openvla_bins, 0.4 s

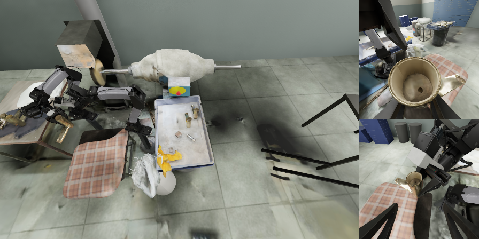R -679 -36 881, -80 50 33, -30 -81 50, 91. L -733 21 914, 80 60 3, -55 75 -37, 39. Camera 1027, 0 -53 -85

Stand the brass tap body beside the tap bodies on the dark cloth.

139 127 126 128 127 128 255 100 155 111 128 156 172 0
